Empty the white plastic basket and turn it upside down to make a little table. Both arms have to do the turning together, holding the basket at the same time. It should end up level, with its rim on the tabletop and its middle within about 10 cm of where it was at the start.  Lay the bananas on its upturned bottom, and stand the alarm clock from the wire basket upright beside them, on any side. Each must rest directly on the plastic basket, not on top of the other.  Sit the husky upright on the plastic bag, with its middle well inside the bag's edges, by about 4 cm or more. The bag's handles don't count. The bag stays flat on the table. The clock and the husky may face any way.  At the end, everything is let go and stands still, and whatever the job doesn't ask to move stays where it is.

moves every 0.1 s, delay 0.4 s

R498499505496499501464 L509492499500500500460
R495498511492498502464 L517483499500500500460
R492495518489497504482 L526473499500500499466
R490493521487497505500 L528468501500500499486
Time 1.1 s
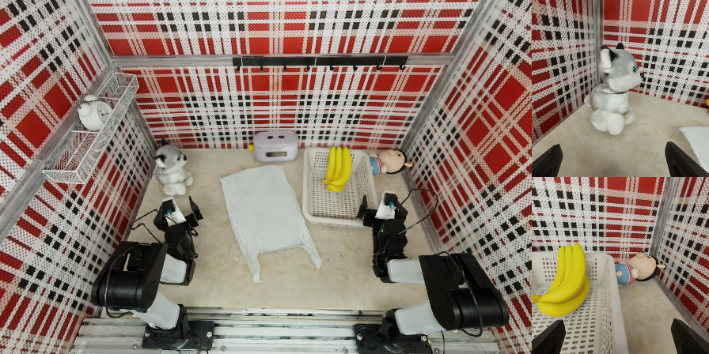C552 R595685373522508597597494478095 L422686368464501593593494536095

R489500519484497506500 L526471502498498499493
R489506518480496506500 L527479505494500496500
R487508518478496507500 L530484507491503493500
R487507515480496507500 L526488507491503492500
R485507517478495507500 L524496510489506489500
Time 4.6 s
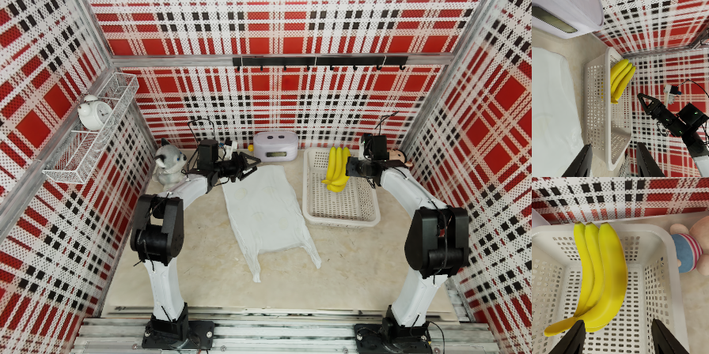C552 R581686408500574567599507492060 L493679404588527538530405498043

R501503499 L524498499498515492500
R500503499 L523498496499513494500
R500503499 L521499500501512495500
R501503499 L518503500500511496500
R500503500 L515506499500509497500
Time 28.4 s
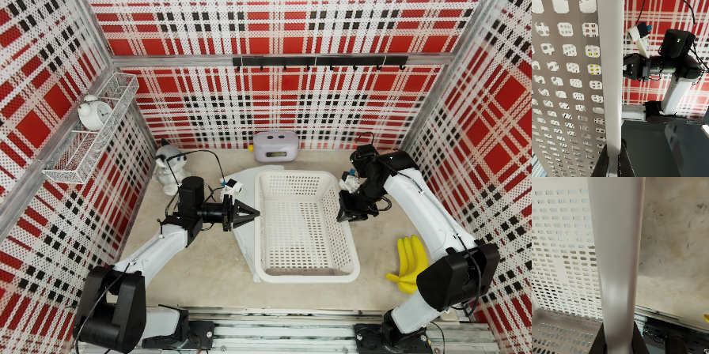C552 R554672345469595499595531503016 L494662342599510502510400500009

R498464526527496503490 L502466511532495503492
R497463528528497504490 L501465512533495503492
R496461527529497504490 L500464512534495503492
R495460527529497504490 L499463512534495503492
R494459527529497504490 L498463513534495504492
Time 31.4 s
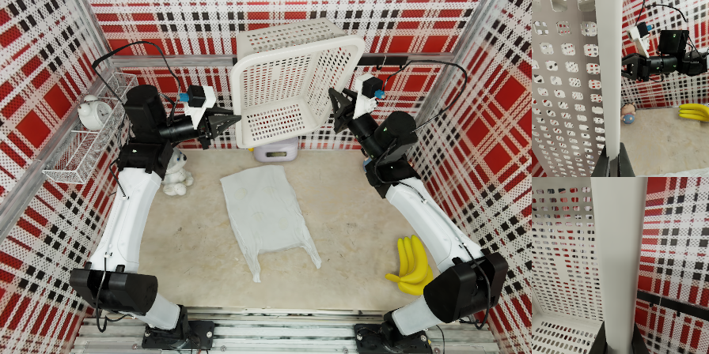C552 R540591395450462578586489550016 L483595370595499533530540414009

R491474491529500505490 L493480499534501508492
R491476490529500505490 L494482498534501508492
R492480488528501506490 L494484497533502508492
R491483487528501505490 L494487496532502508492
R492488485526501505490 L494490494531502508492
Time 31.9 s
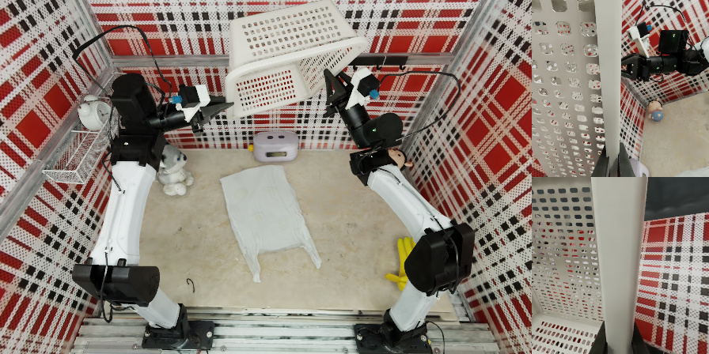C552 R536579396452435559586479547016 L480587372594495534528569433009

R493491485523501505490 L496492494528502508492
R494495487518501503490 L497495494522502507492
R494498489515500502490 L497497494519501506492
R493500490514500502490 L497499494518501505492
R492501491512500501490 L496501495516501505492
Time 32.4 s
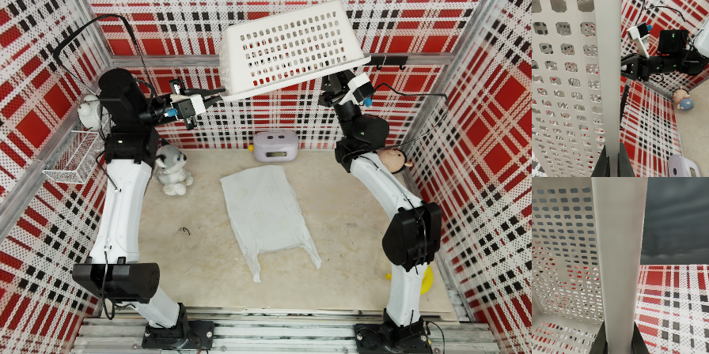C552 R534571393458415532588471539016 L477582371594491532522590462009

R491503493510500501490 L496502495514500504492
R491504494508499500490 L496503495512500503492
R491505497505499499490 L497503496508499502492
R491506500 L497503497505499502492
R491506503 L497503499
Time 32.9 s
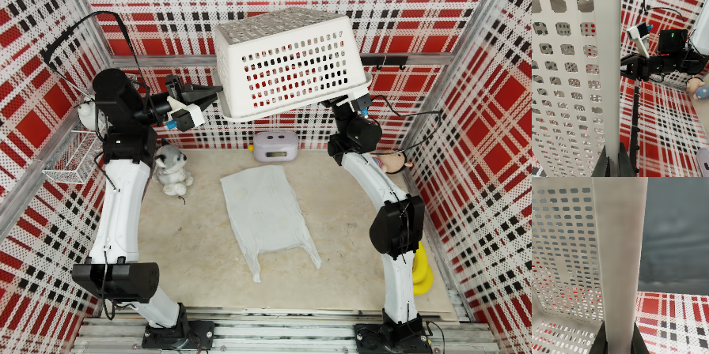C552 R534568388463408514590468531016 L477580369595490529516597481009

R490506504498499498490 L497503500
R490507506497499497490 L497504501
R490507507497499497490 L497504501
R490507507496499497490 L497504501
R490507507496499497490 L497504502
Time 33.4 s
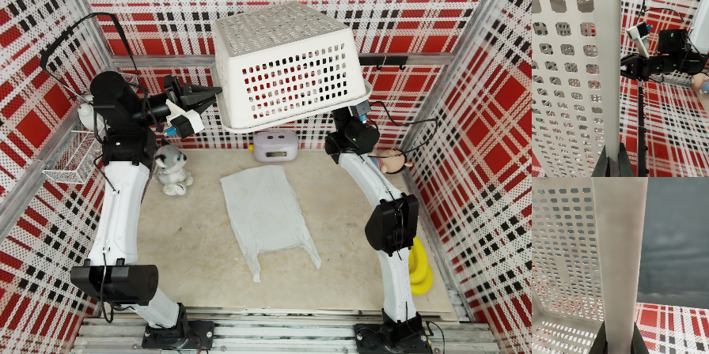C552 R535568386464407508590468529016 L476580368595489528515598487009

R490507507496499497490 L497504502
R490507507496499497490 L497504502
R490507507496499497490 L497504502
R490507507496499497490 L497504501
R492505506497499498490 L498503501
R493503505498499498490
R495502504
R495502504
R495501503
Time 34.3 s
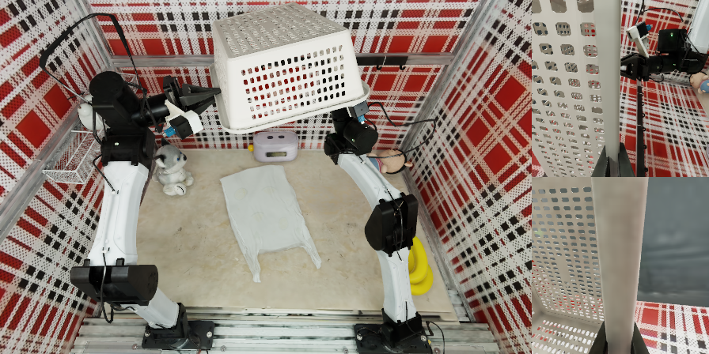C552 R534569386463407509590467530016 L475580368595490528514598486009

R495501504
R495501504
R496501504
R496501504
R496501504
R496501504
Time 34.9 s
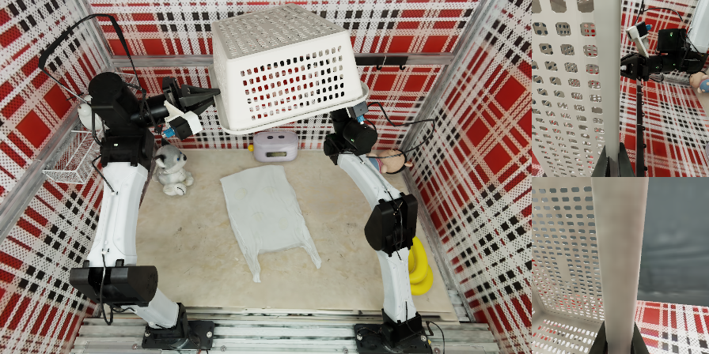C552 R533569386463408509590467530016 L475581368595490529514598487009

R496501504
R496501504
R496501504498500499533
R496501504498500499533
R498501503498500500525
R509498501501502504500 L500500502496500498492
R513497501501502505500 L500500502495500498492
R513497500501502505500 L500500502495500498492
R513497500502502505500 L500499501495500498492
R513496500502502505500 L501499501495500498492
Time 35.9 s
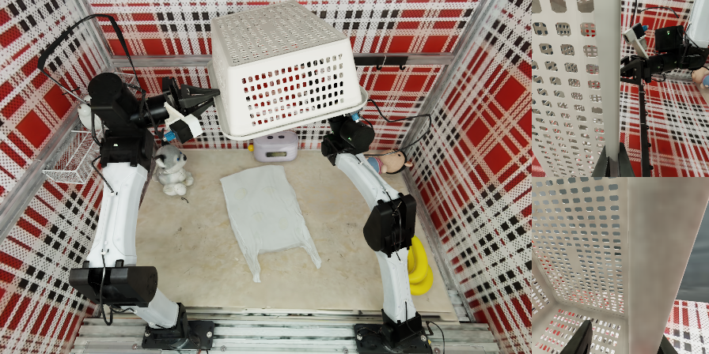C552 R529570387458410510587463533048 L475581368595490528512599493009

R511502505500502505500 L501499501495500498492
R509508511498503504500 L500500501494500498492
R508518522495503503500 L500500501494500498492
R506529533491503502500 L501500501494500498492
R505530534491503501500 L501499501494500498492
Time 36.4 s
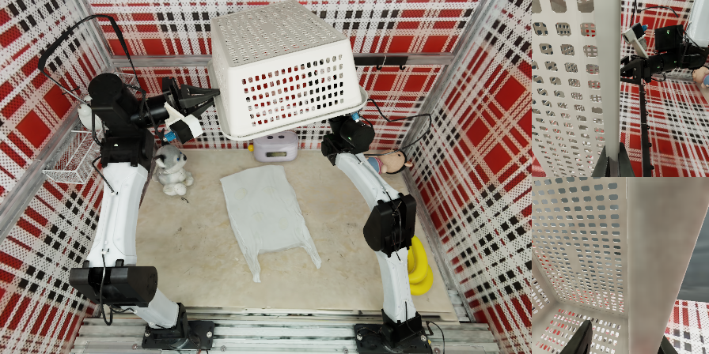C552 R529570387457410510587463533048 L475581368595490528512599493009

R508535543486505500500 L501497499496501498492
R512537548483506500500 L501495498497501498492
R514535548482506500500 L501495498
R523530546481507500500 L502495497
R533523542481509501500 L501496498
R535511528487510503500 L500497499496501499491
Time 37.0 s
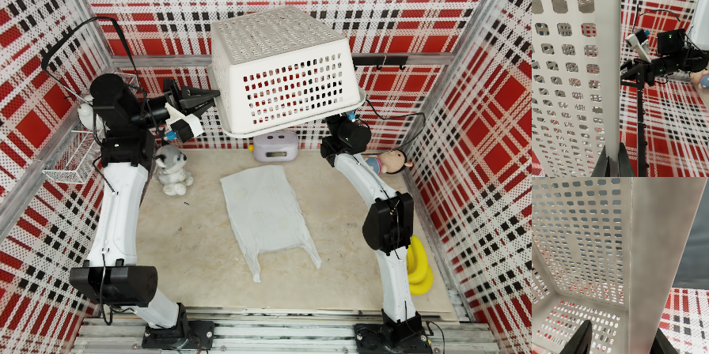C552 R528578396455413520586464535048 L475582369595491530513599489009

R548496519489512504500 L500498500496500499491
R557481508491514506500 L500498501495500498491
R552470497497513507500 L499498501495500498491
R559469495497515508500 L499498501495500498491
R562475497494516507500 L499498501495500498491
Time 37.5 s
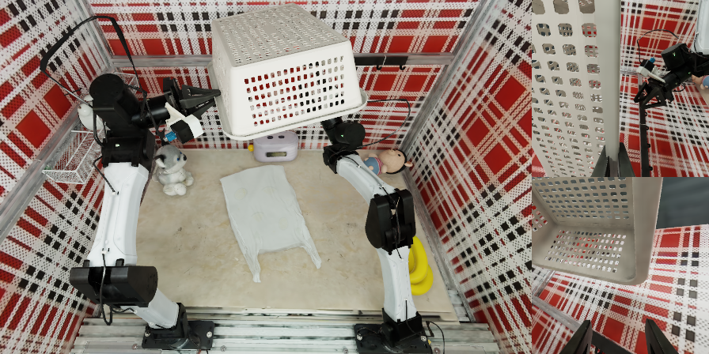C552 R528599415448430548584467544048 L475581368596490528512599492009

R555481499495515507500 L499498502495499498491
R561480497494516506500 L506506504495499498491
R564481494494517506500 L514514506494499498491
R559481492495516506500 L514515507494499498491
R560476488497517506500 L517518509496497498491
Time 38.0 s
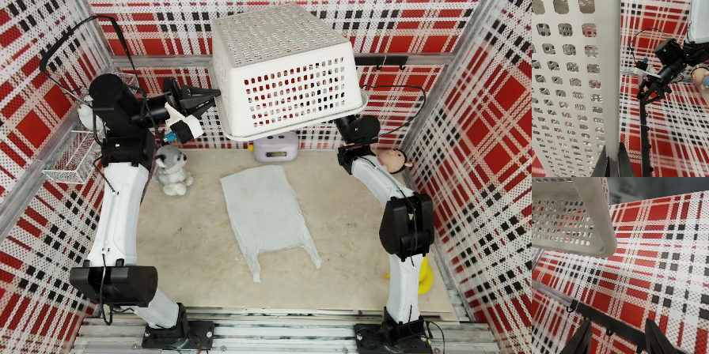C552 R541600419451442565587472541048 L476581368596490527512599493009

R559478486498517506500 L520521511497496498491
R560482485497517505500 L523525512497495498491
R563482482497518504500 L527526512499495499491
R563482480497519504500 L525525512500495499491
R562482477497519503500 L524522511501494499491
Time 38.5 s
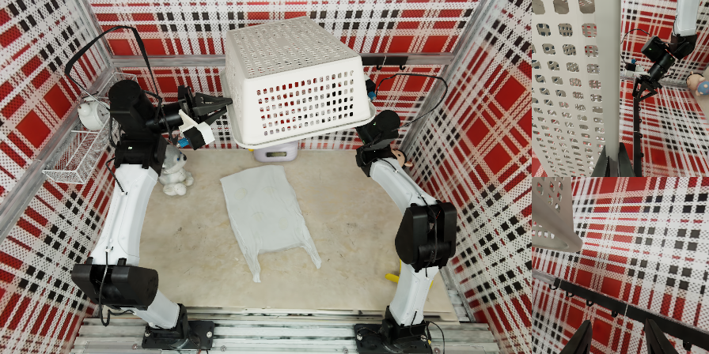C552 R554603420458456579591478536048 L483589369596491525512599489009

R561483474497519503500 L524521510502494500491
R561486473497520502500 L524521510502494500491
R560488472497520501500 L524522510502495501491
R559490470498520501500 L523525511502495502491
R558492468498520500500 L524527513501495503491
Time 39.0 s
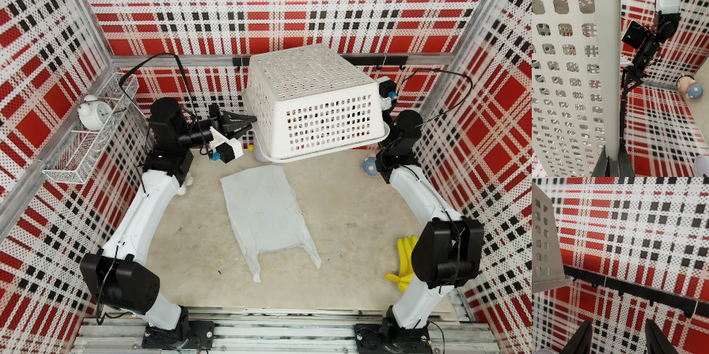C552 R570608416468471590594483529048 L496604372597494525510598485009

R557492467498519500500 L525531515501495503491
R554491465498519499500 L526535517499495505491
R552492464498519498500 L526540518498494506491
R551494463498519498500 L525540517498494507491
R549496462498519498500 L525542516497494508491
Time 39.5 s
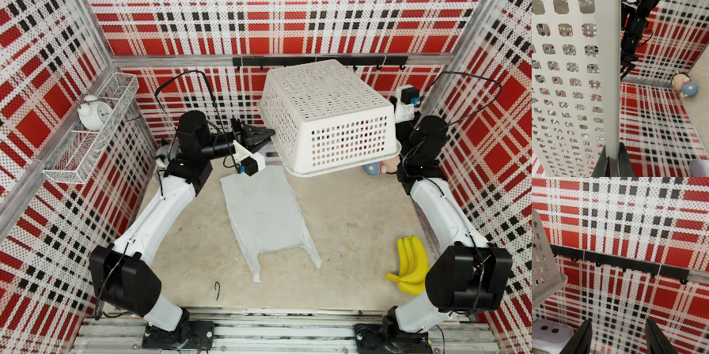C552 R585614406480488597598488518048 L507614372596497527506599488009

R548498462498519497500 L525543515497494509491
R545499461498518497500 L525543515497494509491
R543499460498518497500 L524545514496494510491
R540499460499517496500 L524545514496494510491
R540499460499517496500 L524545513496494510491
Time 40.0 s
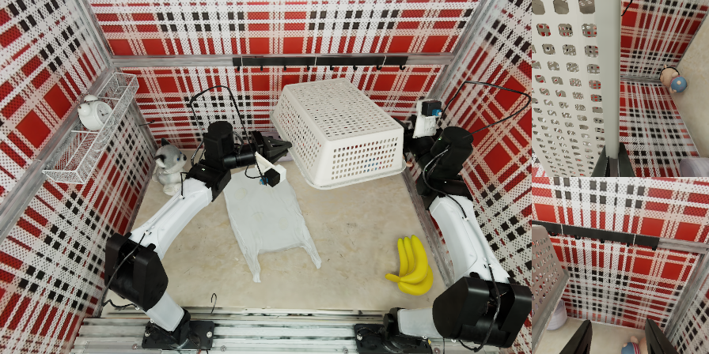C552 R598621394493504600599490507048 L518628375595507532497599489009

R537501460498517496500 L525544513497494510491
R535502459498517496500 L525542512497494510492
R534503459498516495500 L525540513497495510492
R533504459498516495500 L524537513498495509492
R531505459498516495500 L524532513499495507492
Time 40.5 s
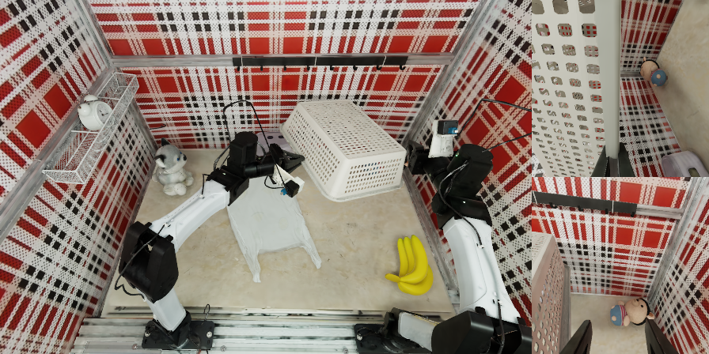C552 R607630379505519598600492497048 L528645377591521536483598486009

R529506460497516495500 L523528513500495506492
R527507460497516495500 L521523513501496503492
R527507460497516494500 L519520513502496501492
R526509460497515494500 L518518513502497500492
R524509460497515494500 L517517513502497498492
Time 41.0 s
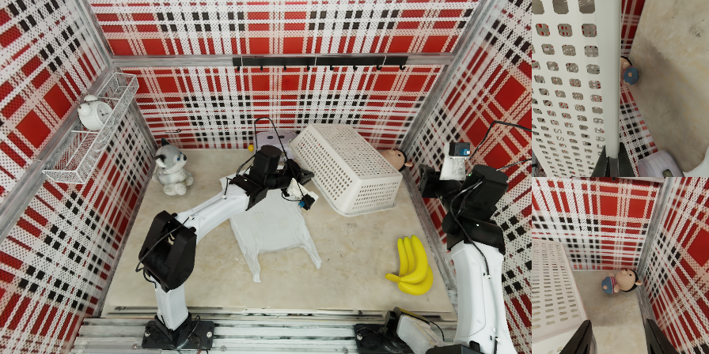C552 R613639363514533593599493488048 L537665378584538538467592481009

R522510460496514494500 L517517512503498496492
R519511461496514494500 L517517512503499494492
R518512461496514495500 L516519511503499494492
R516513462495514495500 L515524510502499494492
R516513462495514495500 L515526508501499495492
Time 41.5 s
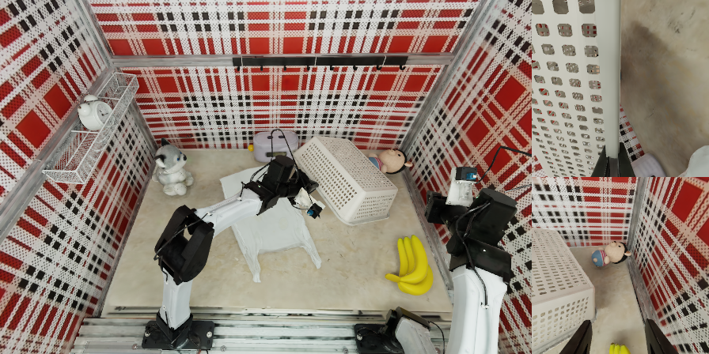C552 R616649347523546586597493478048 L542678379580545540460589479009

R513514462495513494500 L514521507501500494492
R512516463495513495500 L512514506501500494492
R510517463494512495500 L511508506502500494492
R509516464494512495500 L509501506502499493492
R506517465494512495500 L508498505501499494492
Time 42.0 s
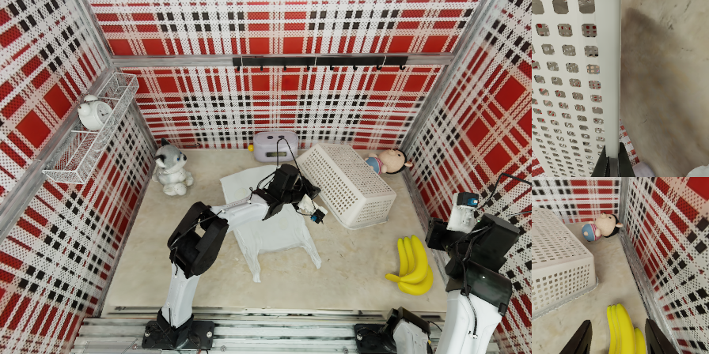C552 R615658332528556578595494470048 L545689381580545540460589480009

R504518466494511495500 L507497504500500494492
R503519466494511495511 L506498504500500495492
R503520466494512496511 L506498504500500495492
R504517472495510495506 L506498504500500495492
R508518483496508494500 L506498504500500495492
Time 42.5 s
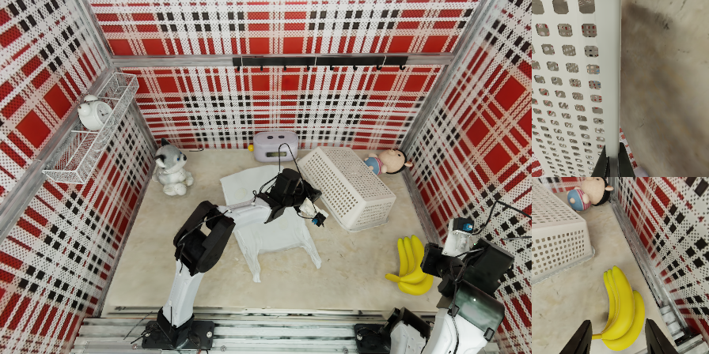C552 R611669317530567567593495463048 L546692381580543541461590482009

R513518493498506493500 L506498504500500495492
R516516499500506491500 L505498503499500495492
R520504502502507489500 L504497502499500496492
R523498505504507488500 L503495501499500497492
R527495508506508488500 L503494501499500497492
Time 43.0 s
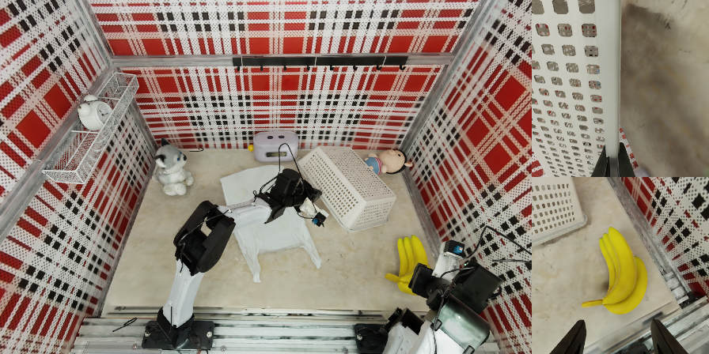C552 R606681307530576557590497457059 L547692382581542542461591483009

R527496509507508488500 L503495500
R527493511508507487500 L503495500
R527490512508507486500 L502496500
R527490512508507486500 L502496500
R527490512508507486500 L502496500
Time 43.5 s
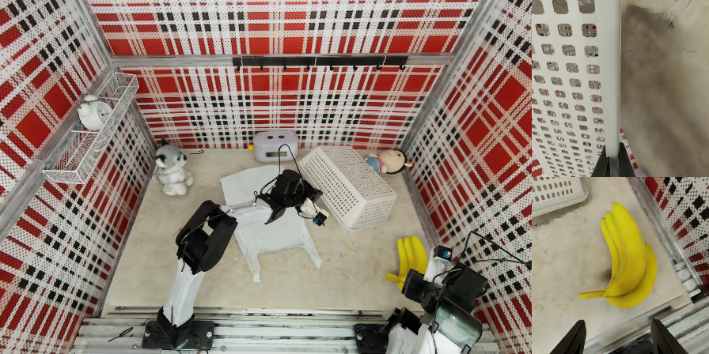C552 R605689306527580553591497458059 L547693382581541542463591482009

R528489511509507487500 L502496500
R527486511509507487500 L502496500
R525484510509506487500 L502496500
R523483510508505486500 L502496500
R522483510508505487500 L502496500
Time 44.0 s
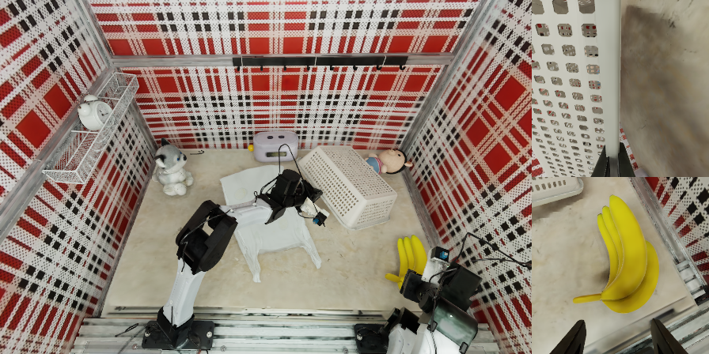C552 R606692307528580553591497458059 L547692382581541542463591482009

R523483509508505487500 L502496500
R524483508508506487500 L502496500
R523483508508506487500 L502497500
R522483509508505487500 L502497500
R523484509508505487500 L501497501
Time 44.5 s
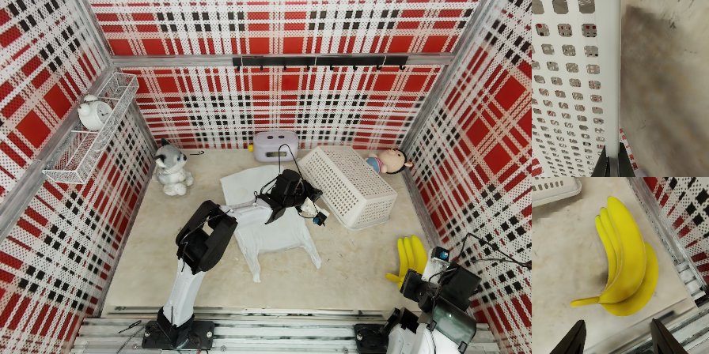C552 R607693307528580553590497457059 L547692382581541542464591481009

R523484509507505487500 L501497501
R523484509507505487500 L501497501
R523483509508505487500 L501498501
R523483508508506487500 L501498501
R523483508508506487500 L501497501
R523484509507505487500 L501498501
R523484508507506488500 L501498501
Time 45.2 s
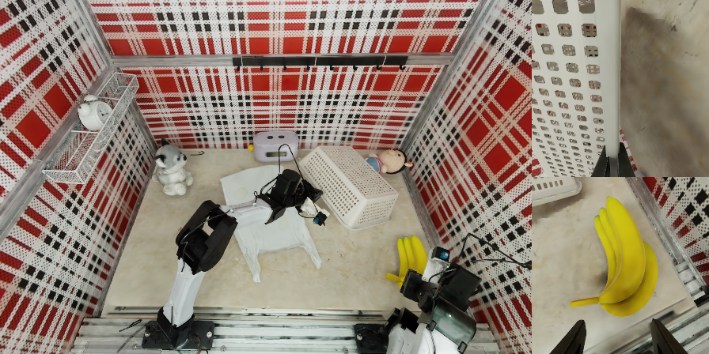C552 R607693307529580553590497457059 L548692382582540541465591481009

R523484508507506488500 L501497501
R523484508507506488500 L501497501
R523484508507506488500 L501498501
R523484508507506488500 L501497501
R521485508507505488500 L501498501
R517486508507504490500 L501498501
R513488507506502492500 L501497501
R510489507505501494500 L501497501
R509490507505501495500 L501498501
R508490507505500495500 L501498501
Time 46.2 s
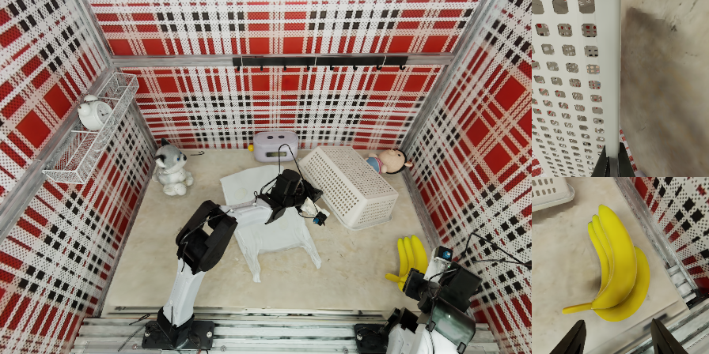C552 R610691308535577554588492454059 L548692382582540541465591481009

R508491507505500495500 L501498501
R507491507504500495500 L501498501
R506491508505499496500 L501498501
R506490508505500495500 L501498501
R506490508505500496500 L501498501
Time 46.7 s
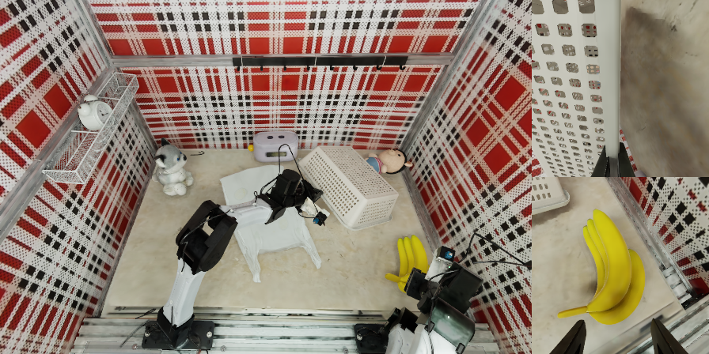C552 R611691307537576553587491452059 L548692382582540541465591481009

R507490508505500495500 L501498501
R507491507505500496500
R507490507505500496500
R506491507505500496500
R506491508504499496500
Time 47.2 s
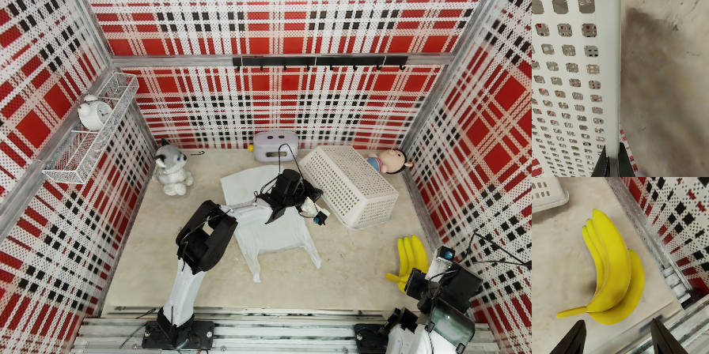C552 R611691307537576554588491452059 L548692382582540541465592481009

R505491508504499496500
R506491508504499495500 L500509498
R506491508504499495500 L501518496
R507491507505500496500 L501527494
R507490507505500496500 L501534491
R507491507505500496500 L499540490498500502514
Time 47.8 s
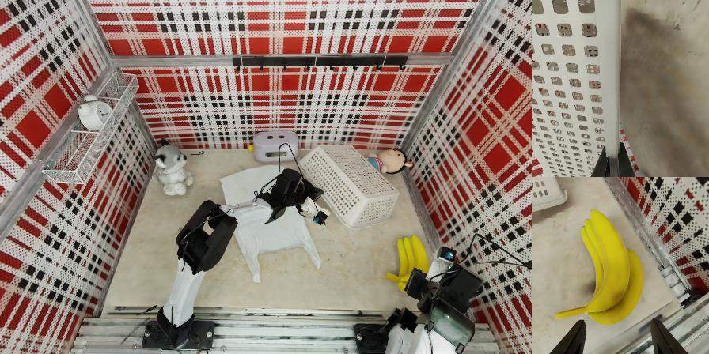C552 R611691307537576554587491452059 L548692382582540542465592481009

R506491508504499496500 L498540491498500503512
R505491508504499496500 L497539494498499504510
R505491508504499496500 L495545495495499507500
R506491508504499495500 L493553493493499510500
R507491507505500496500 L492558493492498512500
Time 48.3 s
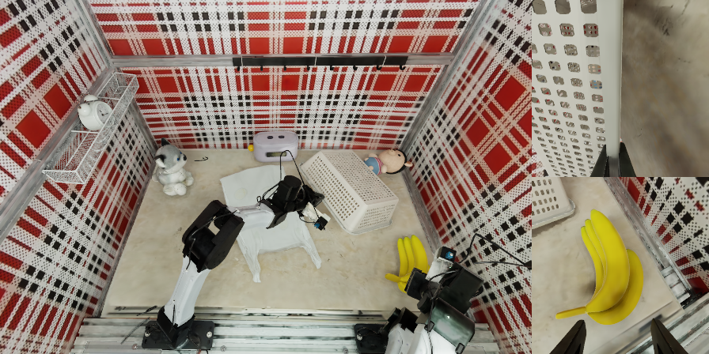C552 R611691307537576553587491452059 L550699381583537541467593484020

R507491507505500496500 L491556493492498514500
R507491507504500496500 L491553493492498516500
R506491508504499496500 L490551494491498518500
R505491508504499495500 L489552495490498519500
R506491508504499496500 L487551494490498519500
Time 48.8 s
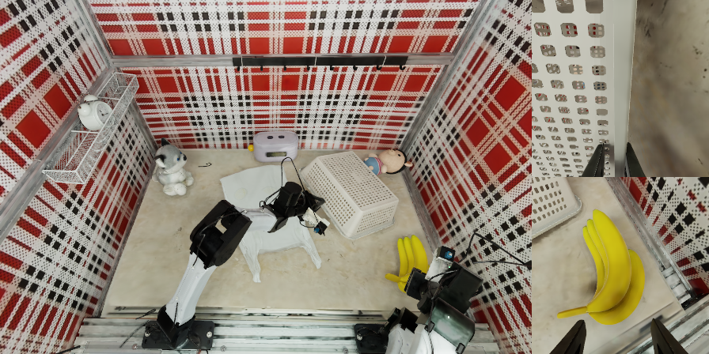C552 R611691307537576553587491452059 L551709381582540540464592482020

R506491508504499496500 L485552492490498519500
R507490507505500496500 L484545490491498517500
R506491508505500496500 L485536490492499514500
R506491508505500496500 L484519490493499513500
R506491508505499496500 L484504490493499513500
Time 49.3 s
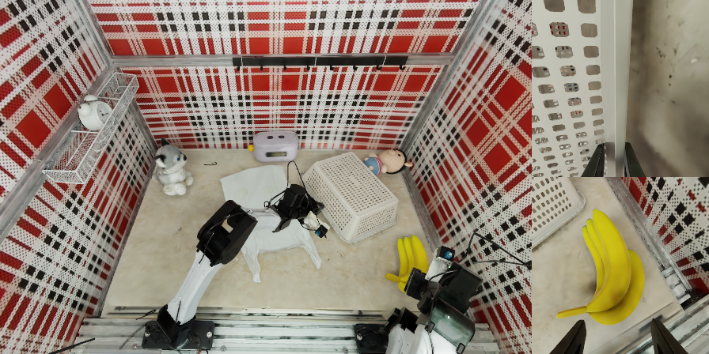C552 R611691307537576554587491452059 L551718382577550538455586477020

R507491507505500496500 L482491489493499513500
R506490508505499496500 L481477489494499512500
R506491508505499496500 L479463488496498510500
R505491508504498496500 L477458488497498508500
R505491508504499495500 L475464487497498507500
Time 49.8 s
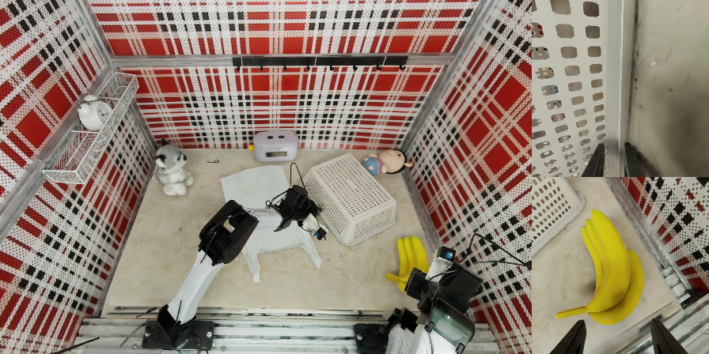C552 R611691307537576553587491452059 L550722380573558535448581473020

R505491508504499495500 L473471485496498508500
R506491508504499496500 L472477483494499508500
R507490507505501496500 L470479482493499508500
R507490507505501496500 L472492484493499509500
R507490507505500496500 L469491485493497507540
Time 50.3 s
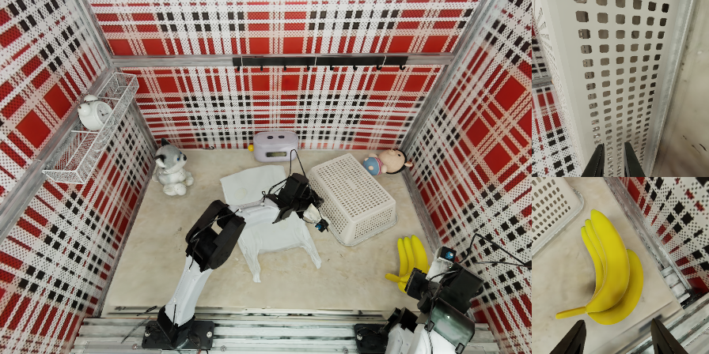C552 R611691307537576554588491453059 L549700380575555537450584476020

R507491507505501496500 L465489486492495505540
R507490507505500496500 L461483485491494503536
R506491508505499496500 L466490487491495504516
R506491508505499496500 L463492488489492501508
R505491508505499496500 L459498488487489499500
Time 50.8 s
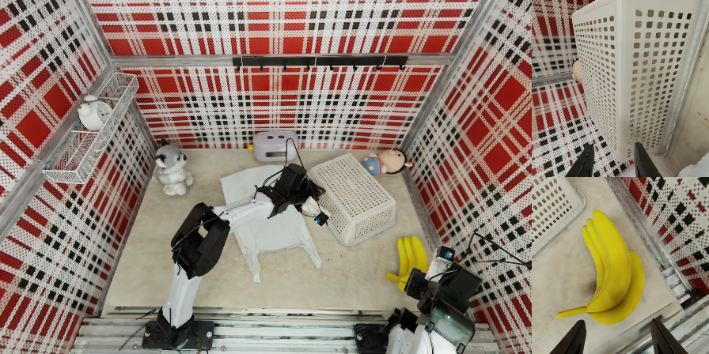C552 R611691307537576553587491452059 L545687378575553539452585477060

R505491508505499496500 L457503487486488498500
R509496514504499496500 L454495491487486495500
R514502520504498497500 L454488493488484491500
R514502520504499497500 L461493493489486493500
R518505525504499497500 L460493494488485492500
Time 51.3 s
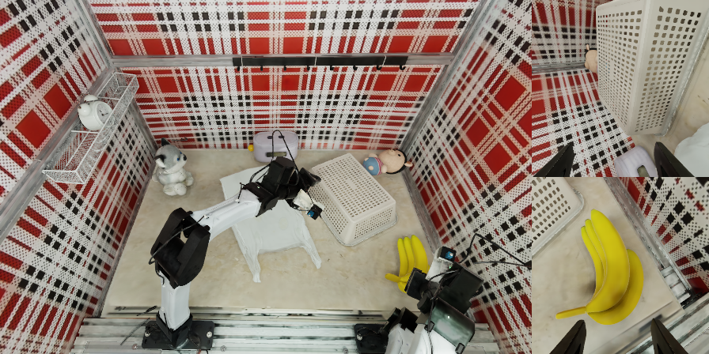C552 R611691307537576553587491452059 L535676377575549543460587470075

R520505530505499496500 L459493495487484491500
R519504528506499496500 L462501494488486494500
R518502526506500495500 L458497495488485492500
R519499526508501494500 L457495495488484491500
R517497523508501494500 L461501495488485493500
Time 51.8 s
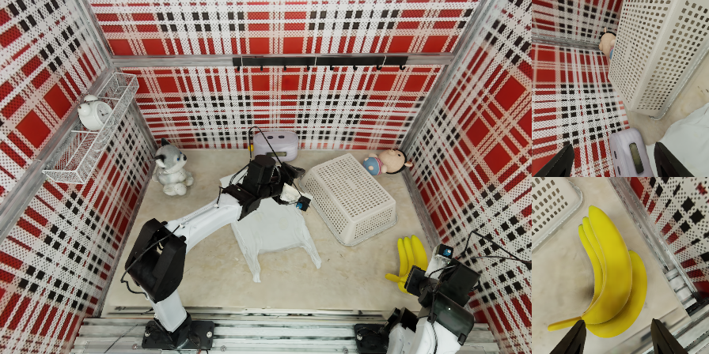C552 R614697312534578552588492453059 L524666377575541552480589460075

R517501522507501495500 L460498496488484492500
R517502523507501495500 L458498496487483491500
R515500521506500495500 L461504497487484494500
R514500521506500495500 L458501498487483493500
R515497521507500494500 L456501497486482492500
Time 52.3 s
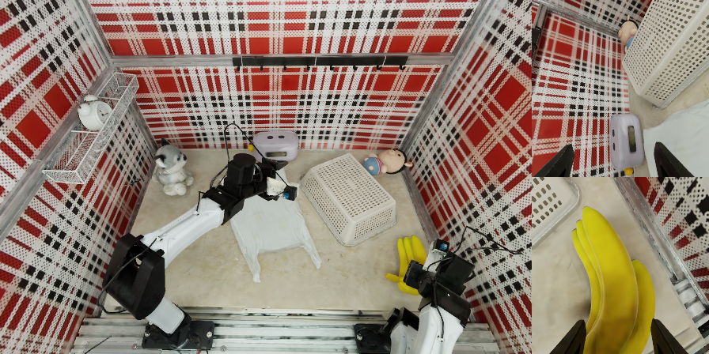C552 R617702317533579552589493454059 L513656377573532561500589453075

R513496519507500494500 L460508496486484494500
R511493515507501495500 L457508496485483493500
R509490512507501495500 L456509496484482492500
R508489511506501495500 L461515496484484494500
R507491509505500495460 L458512496484483493500
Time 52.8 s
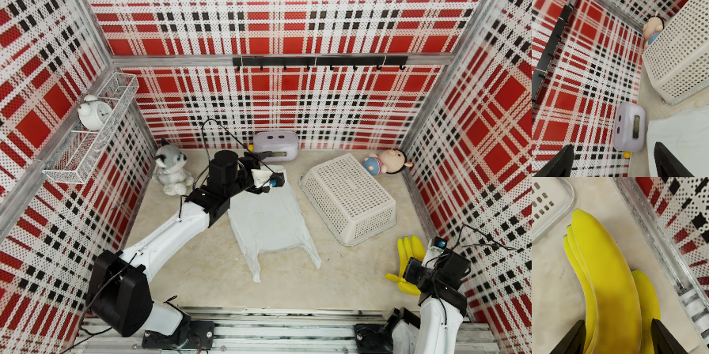C552 R620707321533579552589493454059 L501645378567523570522584451075

R507492509505500496460 L457511496483482491500
R507492508505500496461 L461515497483483493500
R506493507504500496469 L459510496484482492500
R506493507504500496469 L457506496484482491500
R506493507504500496469 L460506497485483493500
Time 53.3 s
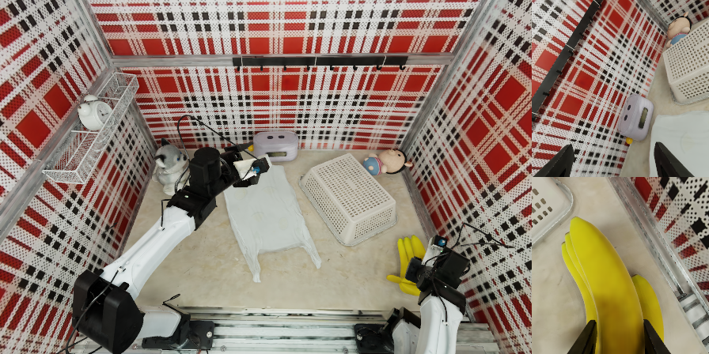C552 R621707322534577554588493454033 L490637378560518578541576451075

R506493507504500496490 L457500496487483491500
R506493507504500496490 L456499494487483490500
R506493507504500496490 L458503494487484491500
R506484507504500496490 L456501493487484491500
R506476507504500496490 L454501492487484490500
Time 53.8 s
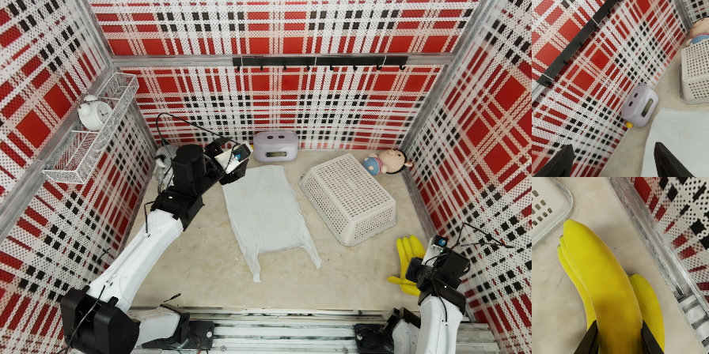C552 R621707322534577554588493454032 L478631379549517586559565453075

R506470507504500496490 L454504491487484490500
R506459508505500496490 L453504489488484490500
R506452508505500496490 L454504488488485489500
R505449507504500497490 L452503488488485489500
R504449506503500498490 L453504486489487488500
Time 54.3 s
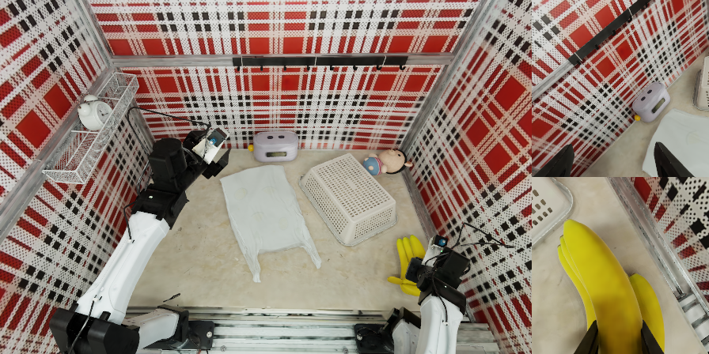C552 R621705322534577553588493454032 L463623379536515592575553462075

R503451506 L455505485489488488500
R501454505 L456506484489489488500
R501466504 L470511487490492491500
R500465505 L470512486490493491500
R501462506 L467513485490493490500
